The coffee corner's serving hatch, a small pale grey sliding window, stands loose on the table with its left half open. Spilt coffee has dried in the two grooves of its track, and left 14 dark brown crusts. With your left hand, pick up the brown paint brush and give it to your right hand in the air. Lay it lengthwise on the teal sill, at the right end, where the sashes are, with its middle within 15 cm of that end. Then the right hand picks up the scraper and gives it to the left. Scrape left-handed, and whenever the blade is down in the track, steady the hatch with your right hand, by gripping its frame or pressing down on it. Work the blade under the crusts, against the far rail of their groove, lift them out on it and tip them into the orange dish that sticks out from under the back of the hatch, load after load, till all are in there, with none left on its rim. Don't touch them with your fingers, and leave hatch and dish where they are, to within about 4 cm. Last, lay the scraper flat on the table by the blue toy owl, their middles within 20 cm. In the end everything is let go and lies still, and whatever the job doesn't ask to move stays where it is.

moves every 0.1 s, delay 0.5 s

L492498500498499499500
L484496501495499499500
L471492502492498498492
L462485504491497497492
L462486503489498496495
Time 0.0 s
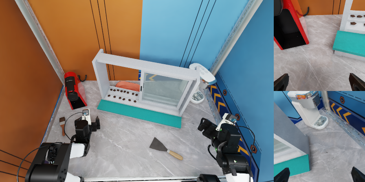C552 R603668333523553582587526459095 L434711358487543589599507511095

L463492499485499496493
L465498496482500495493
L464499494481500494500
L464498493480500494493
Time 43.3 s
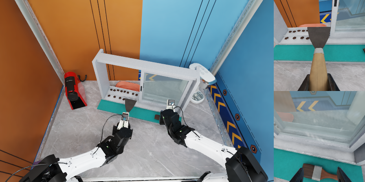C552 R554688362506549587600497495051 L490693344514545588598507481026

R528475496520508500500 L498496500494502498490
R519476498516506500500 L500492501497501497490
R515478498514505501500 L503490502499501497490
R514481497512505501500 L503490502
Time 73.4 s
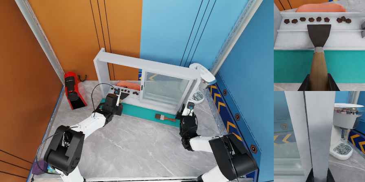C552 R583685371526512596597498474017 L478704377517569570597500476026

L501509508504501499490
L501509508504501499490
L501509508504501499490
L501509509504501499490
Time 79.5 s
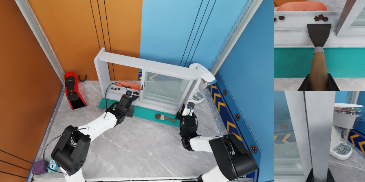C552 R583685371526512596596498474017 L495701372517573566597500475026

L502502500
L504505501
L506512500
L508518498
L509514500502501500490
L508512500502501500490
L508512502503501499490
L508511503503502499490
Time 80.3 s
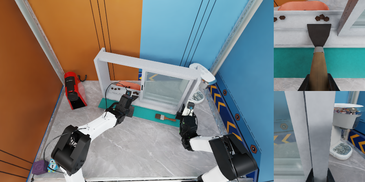C552 R583685371526512596596498474017 L495702372516574566597501476026

L508511504504502499490
L508510505505502499490
L508510506505502499490
L508509507505502499490
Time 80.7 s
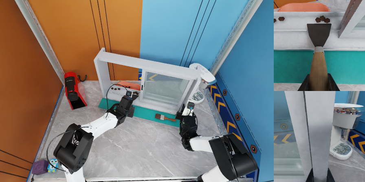C552 R583685371526512596596498474017 L495704374516571569597501476026

L508509508506502499490
L508508508506502499490
L507509506505502499490
L506510505503502500490
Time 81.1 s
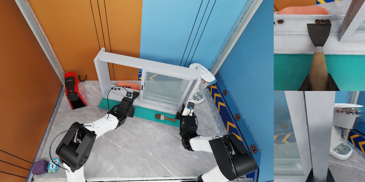C552 R583685371526512596596498474017 L496706377517567572597501477026

L505507501503502500490
L505504499
L504500496503501499490
L502496492
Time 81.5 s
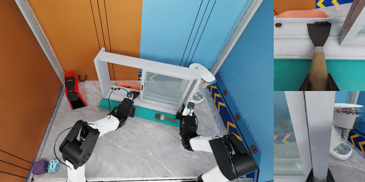C552 R583685371526512596596498474017 L498708380518562576597501476026

L500488492504501499490
L497481493504501499490
L496472494505502499490
L497464497507502498490
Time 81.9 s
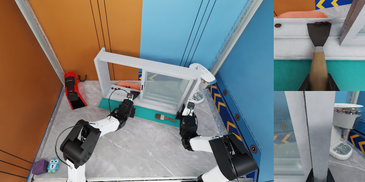C552 R583685371526512596596498474017 L498709380519560577597501476026

L492466499509502497490
L484472501509502497490
L482484511506502497490
L486490520504502498490
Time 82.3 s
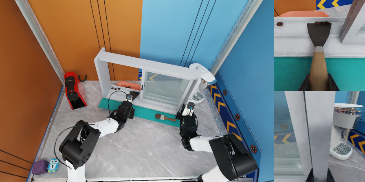C552 R583685371526512596596498474017 L496709378518559578597501476026

L496490523501503498490
L503494523498504500490
L509495517493504501490
L508497509488504503490
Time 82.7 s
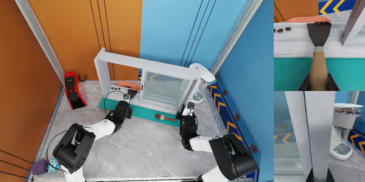C552 R583685371526512596596498474017 L492705377518556581597502477026

L507493502485503504490
L505490499482503504490
L503489497481502504490
L502490496480502505490
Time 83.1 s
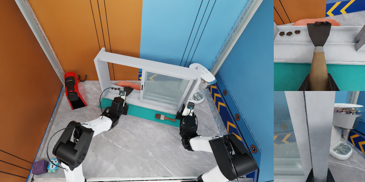C552 R583685371526512596596498474017 L487704385517557581598502478026

L502493496482502504490
L503494497484501503490
L501498494488501502490
L500499492491501501490
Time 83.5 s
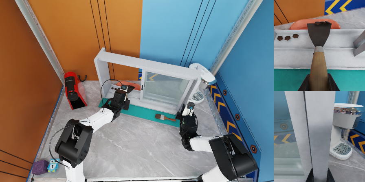C552 R583685371526512596596498474017 L489698388516566573597503476026

L496493490496502499490
L493482493500502498490
L481480493502502497490
L469481489503503497490
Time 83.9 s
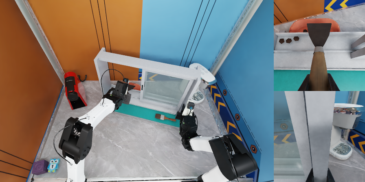C552 R583685371526512596596498474017 L489694390514574566597503476026

L468481488504503497490
L468480491506504497490
L471481492507505496490
L474483492506505496490
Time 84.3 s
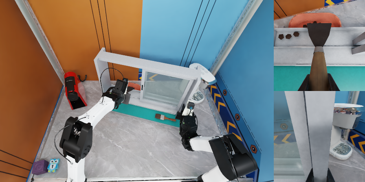C552 R583685371526512596596498474017 L486695388514578562597503475026

L472483493506504497490
L475483496507504497490
L478483496507504497490
L488490500507504497490
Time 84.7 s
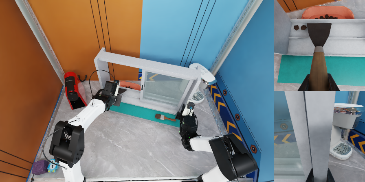C552 R583685371526512596596498474017 L472695383512578561597503477026

L497494503506504497490
L504494504506504497490
L504496505505503498490
L505497505504503498490
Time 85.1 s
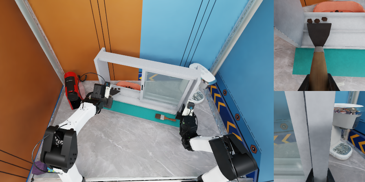C552 R583685371526512596596498474017 L460696381512578562598502478026

L505500505503502498490
L505503504502502498490
L504507503
L504508502
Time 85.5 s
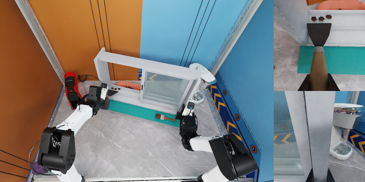C552 R583685371526512596596498474017 L458698381513576563597502477026

L504508501
L504504501
L504501502
L504499502
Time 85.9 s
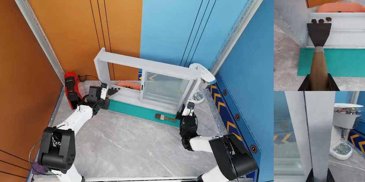C552 R583685371526512596596498474017 L458699382514575565597502477026

L504499502
L504499501
L504499501
L504500501
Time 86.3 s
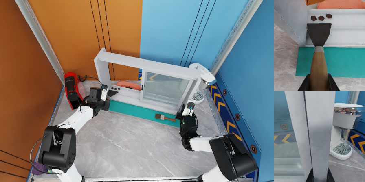C552 R583685371526512596596498474017 L458701381514575565597502477026

L503500500
L502500500
hold
hold
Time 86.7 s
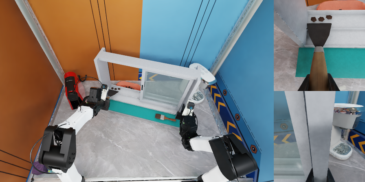C552 R583685371526512596596498474017 L458700382514574565597502477026

hold
hold
L500503501
L501506503
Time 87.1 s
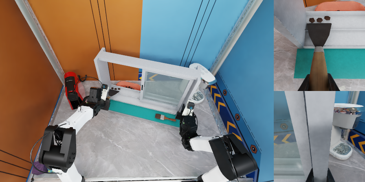C552 R583685371526512596596498474017 L459700382516574565597501475026

L501513502
L501519500
L501515501501500500490
L501511502502500499490
L502511504502500499490
L503511505503500499490
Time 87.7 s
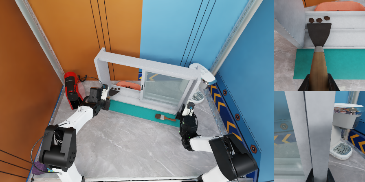C552 R583685371526512596596498474017 L459702383516574565597501475026

L503511507504500498490
L503510507505500498490
L503509508505500498490
L504508509505500498490
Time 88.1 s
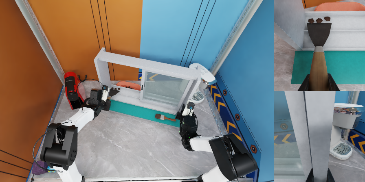C552 R583685371526512596596498474017 L460704384517571568597501475026

L504508509505499498490
L504508509505499498490
L503508506504499498490
L503508504
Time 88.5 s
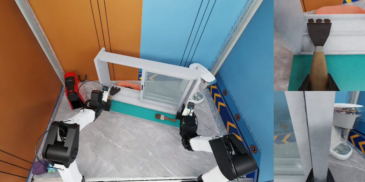C552 R583685371526512596596498474017 L461707387518567572597501474026

L502504500
L501501498502500499490
L500496494
L499492491502500498490
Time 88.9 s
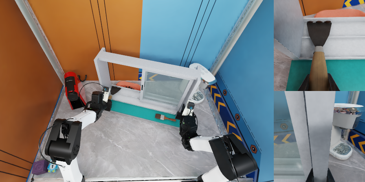C552 R583685371526512596596498474017 L461709389519562576597501474026

L499483491503500498490
L499475491504500498490
L501468494506499498490
L502462496508498497490
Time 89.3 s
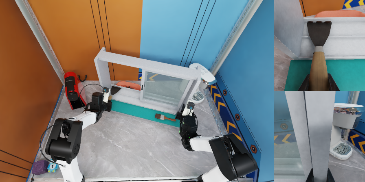C552 R583685371526512596596498474017 L461710389520561577597501474026

L515469492508498497490
L527477487507498497490
L535486492505498498490
L538489499504499498490
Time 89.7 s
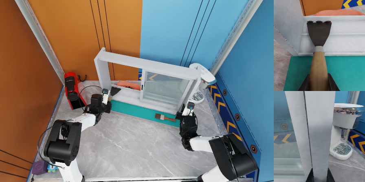C552 R583685371526512596596498474017 L461708387520559578597501474026

L528490511502498499490
L521494519500497500490
L513495520495496501490
L508498512490497503490
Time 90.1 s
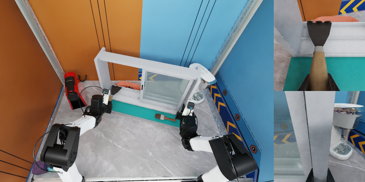C552 R583685371526512596596498474017 L467705383522557579596501473026

L504493505486497504490
L503491501484498505490
L502489498482498506490
L502490495480498506490
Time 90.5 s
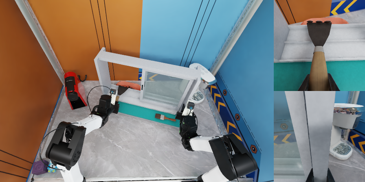C552 R583685371526512596597498474017 L475705387522557579596501472026

L502491495481498506490
L502491496482498506490
L501496493486499505490
L501500492490499504490
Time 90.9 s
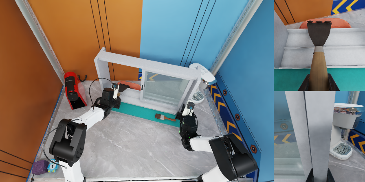C552 R583685371526512596597498474017 L476700391520564574596500473026

L500495488495499502490
L501484491499498501490
L501481483504498499490
L501479473508498498490
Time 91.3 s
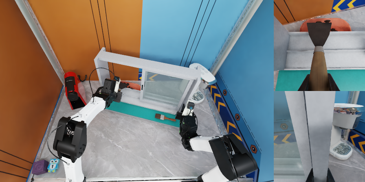C552 R583685371526512596597498474017 L477694393518574565596500474026

L500481461510498497490
L500479460513498496490
L502477471514498496490
L501480473513498496490
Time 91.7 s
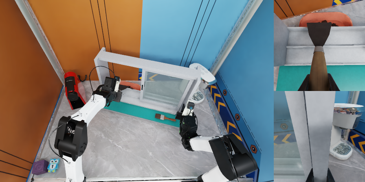C552 R583685371526512596597498474017 L476695391516578560597500474026

L501483472513498496490
L499486468512497496490
L499487465512497496490
L499486468512497496490
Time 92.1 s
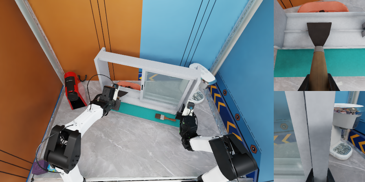C552 R583685371526512596597498474017 L475697375517576563596501473026

L499487472512497496490
L499487477511497496490
L500486488509497496490
L500486491508497497490
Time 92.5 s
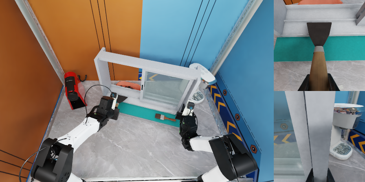C552 R583685371526512596597498474017 L474699365518572567596501473026

L501487492507497497490
L501490489505498498490
L500491490504498498490
L500491492504498498490
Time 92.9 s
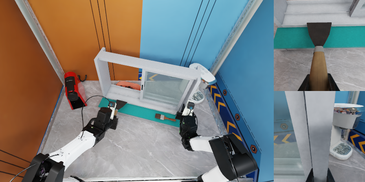C552 R583685371526512596597498474017 L474700353519567571596501473026

L500492492504498499490
L500492492504498499490
L500491493504498498490
L500491495504498498490
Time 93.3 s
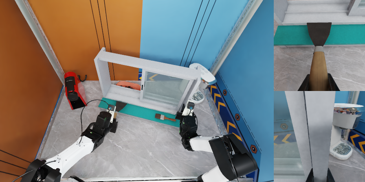C552 R583685371526512596597498474017 L474700350520565573596501473026

L500490497504498498490
L501489499504498498490
L501489500504498499490
L501489501504498499490
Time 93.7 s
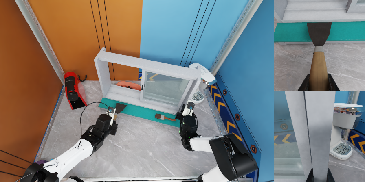C552 R583685371526512596597498474017 L474701347520565573596501473026

L501489501504498499490
L501489501504498498490
L501491501503499498490
L500494501
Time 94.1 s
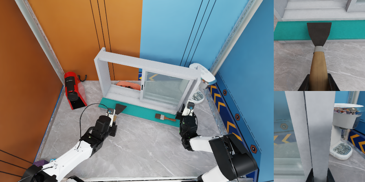C552 R583685371526512596597498474017 L473701346520565573596501473026

hold
hold
hold
L495502497500497501490
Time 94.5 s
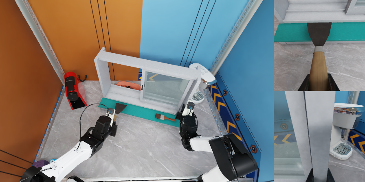C552 R583685371526512596597498474017 L474700347520563575597501474026

L490504495501494501490
R500499500501500501537 L479508489502487501490
R501499500501500501537 L470510485503481501490
R502504499499501500527 L463511483503476501490
R507539496485503496500 L459510483504473501490
